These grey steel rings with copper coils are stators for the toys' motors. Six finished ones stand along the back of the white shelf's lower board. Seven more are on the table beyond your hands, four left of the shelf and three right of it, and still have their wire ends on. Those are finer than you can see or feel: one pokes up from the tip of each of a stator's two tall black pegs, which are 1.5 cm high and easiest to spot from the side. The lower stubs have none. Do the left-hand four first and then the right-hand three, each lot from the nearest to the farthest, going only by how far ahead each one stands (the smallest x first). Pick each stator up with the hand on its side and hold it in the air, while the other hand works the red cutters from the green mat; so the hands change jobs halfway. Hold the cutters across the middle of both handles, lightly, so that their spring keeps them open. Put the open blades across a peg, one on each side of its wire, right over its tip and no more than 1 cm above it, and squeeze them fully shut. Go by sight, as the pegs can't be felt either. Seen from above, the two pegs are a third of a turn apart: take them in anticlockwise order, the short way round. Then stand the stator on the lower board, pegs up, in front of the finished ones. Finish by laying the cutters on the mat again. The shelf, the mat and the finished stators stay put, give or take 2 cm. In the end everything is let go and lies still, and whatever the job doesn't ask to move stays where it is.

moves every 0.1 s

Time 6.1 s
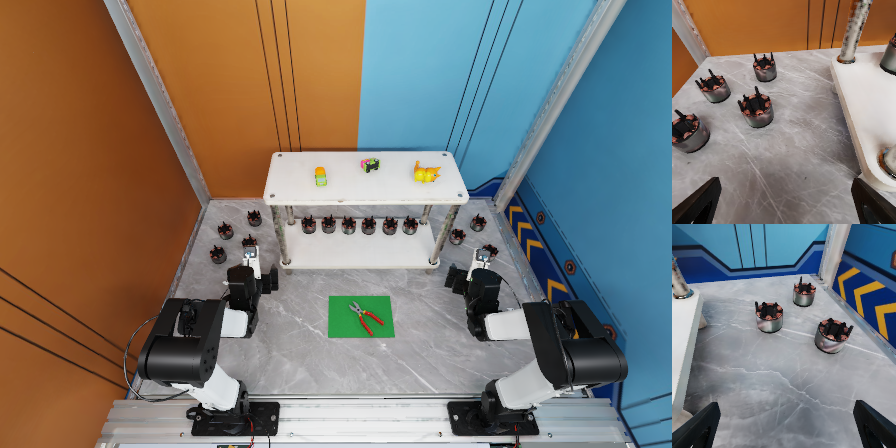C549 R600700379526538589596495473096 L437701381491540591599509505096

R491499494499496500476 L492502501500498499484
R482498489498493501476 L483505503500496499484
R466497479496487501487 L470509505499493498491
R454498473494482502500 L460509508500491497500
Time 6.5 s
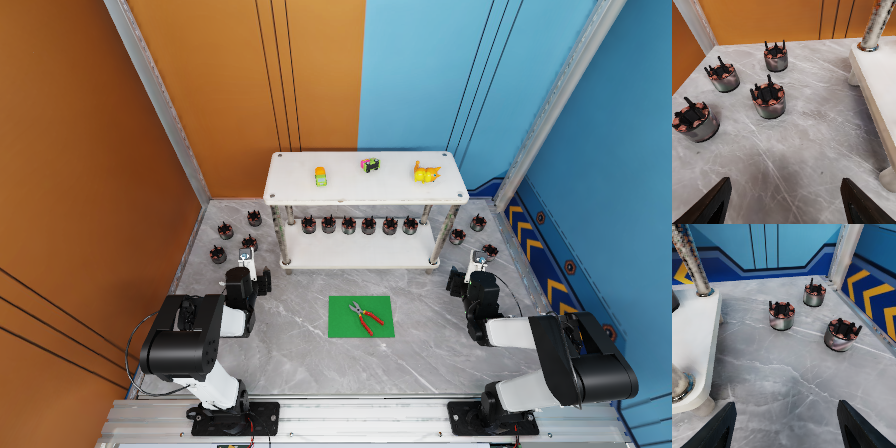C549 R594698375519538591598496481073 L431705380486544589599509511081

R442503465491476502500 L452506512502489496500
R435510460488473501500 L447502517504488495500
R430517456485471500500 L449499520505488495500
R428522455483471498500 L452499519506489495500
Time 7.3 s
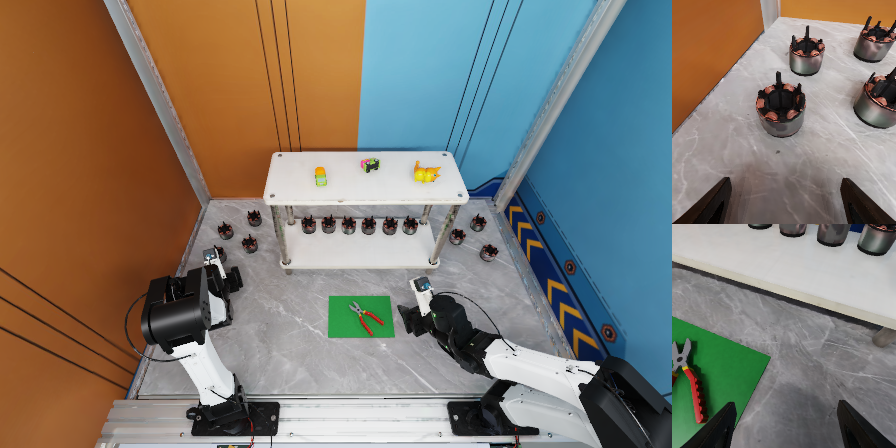C549 R548703350465556575590497544073 L405713384470548582594502533080

R436511470490477497500 L497489509505500499500
R442508474492479498500 L497489509505500499500
R454504480494484499500 L497489509505500500500
R462503484496487499500 L497489508505500500500
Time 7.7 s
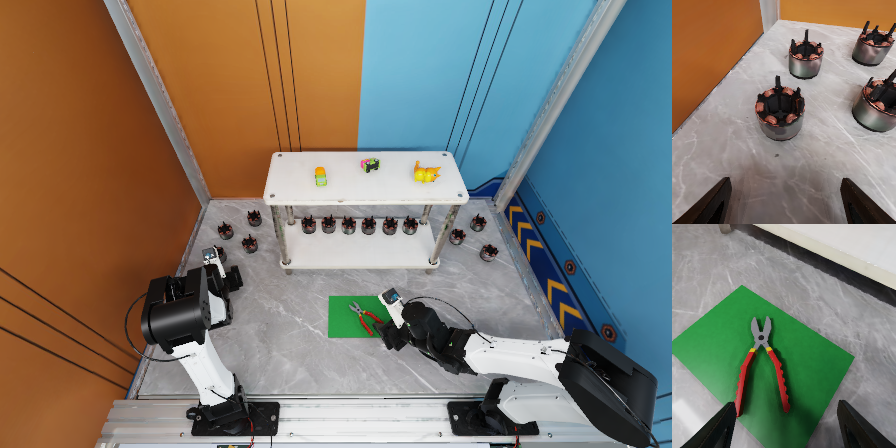C549 R530706341452564560577499564073 L405712385471547583595501533080

R477501491497492499500 L497491507504500500500
R487499496498496500500 L498495504
R495498499 L499497502
R496498500
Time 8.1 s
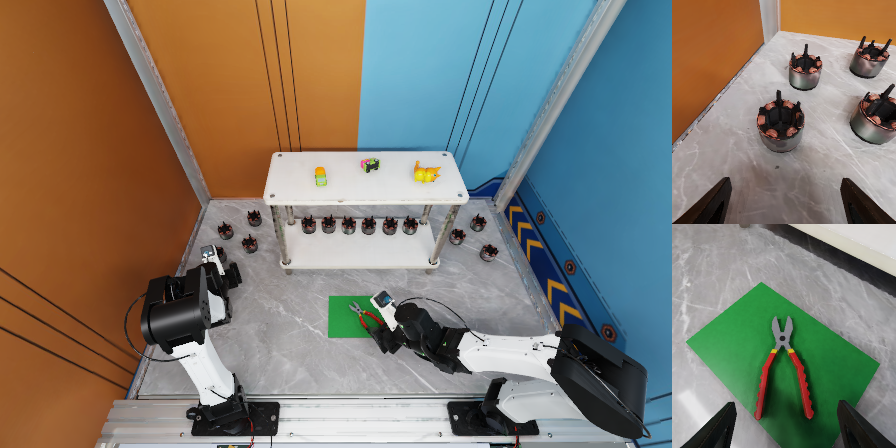C549 R527707339449565557574500567073 L404710386471544585595500533080

R496498500
R496497500
R496498500
R497499500
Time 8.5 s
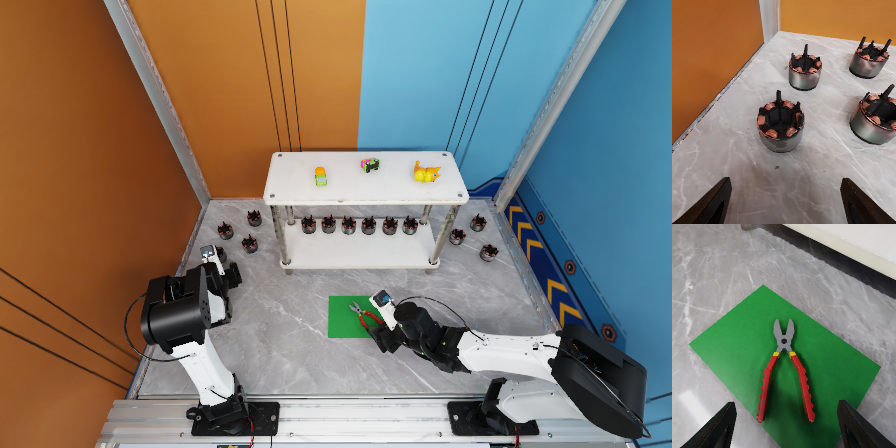C549 R526706340449565556574500567073 L404710386471544585595500533080

hold
hold
hold
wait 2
R497506505 L497503506
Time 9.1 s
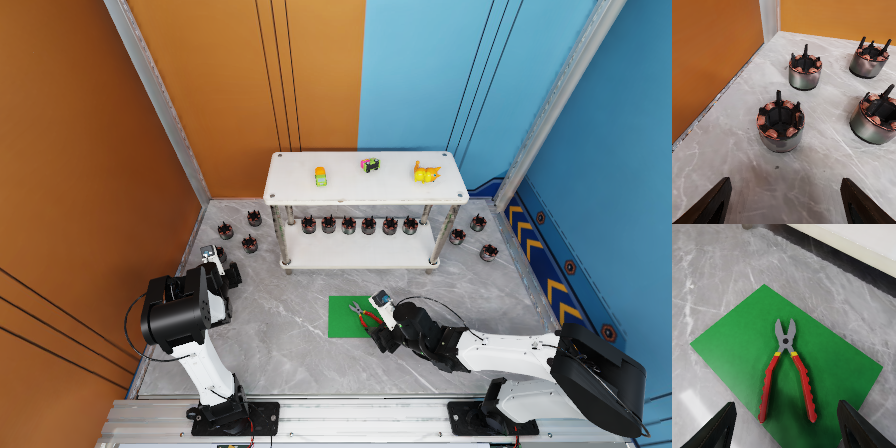C549 R526707340449565556574500567073 L404710386471544585595500533080

R494512510 L493506512
R492516513 L490508521
R490512514503500502500 L488509526
R491507514504500504500 L490508527
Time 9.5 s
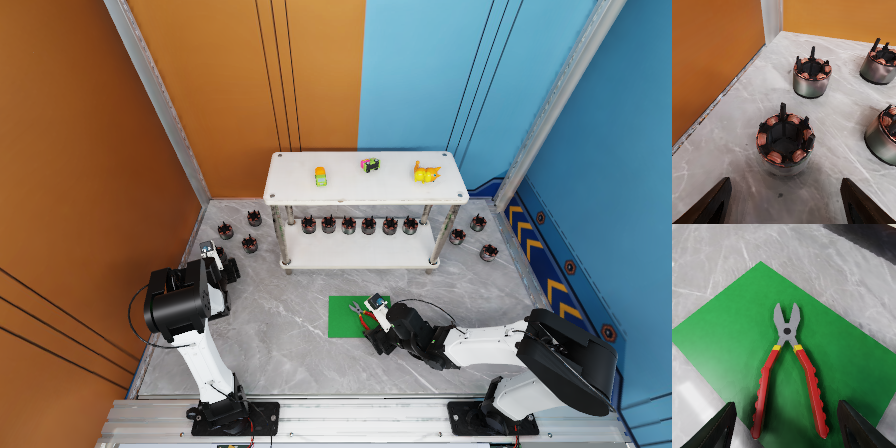C549 R525715340451569553574500568073 L400712393470544585594500533080

R491504513505500505500 L491509526
R493502511505500505500 L493510521
R496502508505500504500 L494511519
R499501505504500502500 L497509510
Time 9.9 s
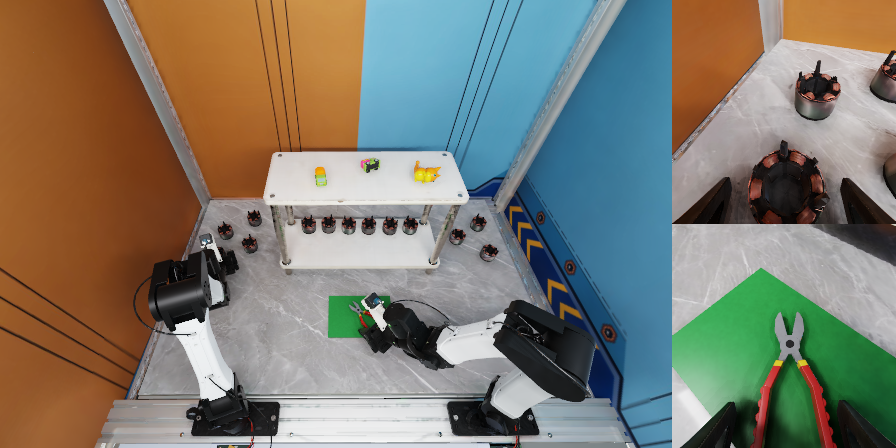C549 R522716343449566555574501568073 L398714401470542586594500533080

R502501503 L500508503497500499500
R504501502 L501507498497500499500
R504501502 L501507498497500500500
R504501501 L501506498497500500500
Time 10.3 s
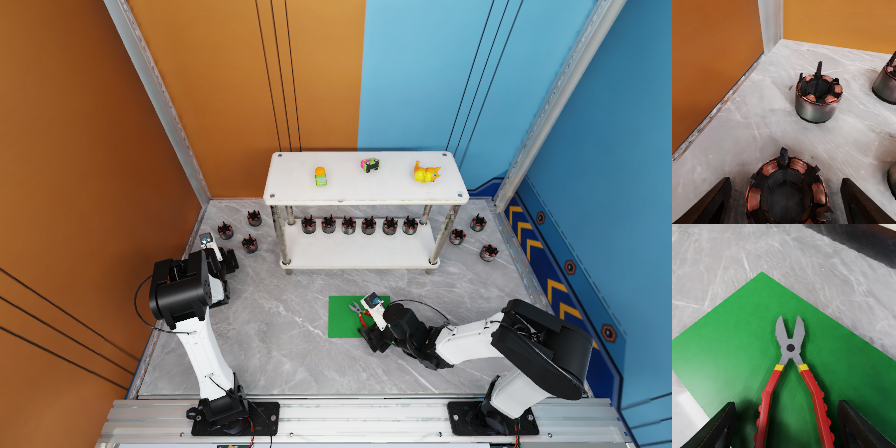C549 R521716343448565555574501568073 L397714402470542585594500533080

R504501501 L501506498497500500500
R505502501 L501506498
R505502501 L501504499
R504502501 L501503499
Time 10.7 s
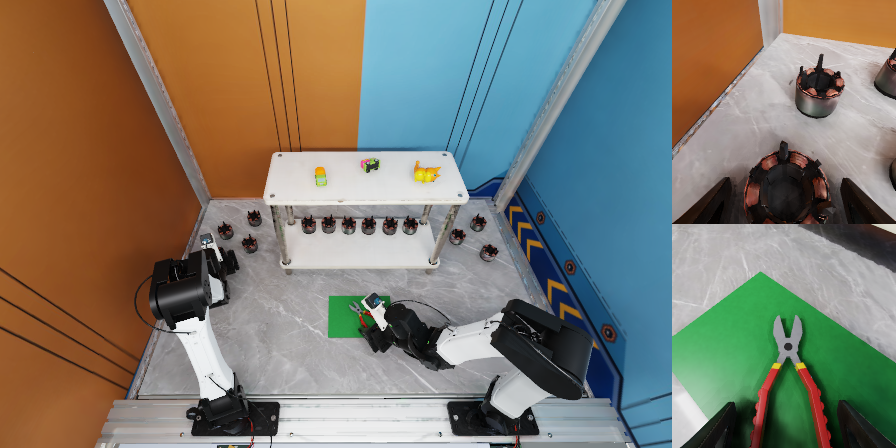C549 R522716343448565556573500568073 L398715401470544585594500533080

R502501501
hold
hold
hold
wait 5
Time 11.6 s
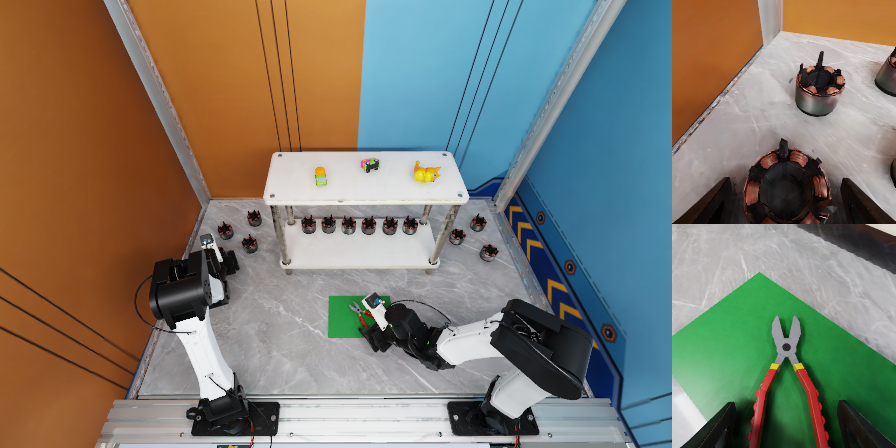C549 R522716344448564556573500568073 L398716401470545584594500533080

R501501500500500500460 L500500500500500500460
R500500500500500500460 L500500500500500500460
R500500500500500500473 L500500500500500500460
R499500499500499500491 L500500500500500500460
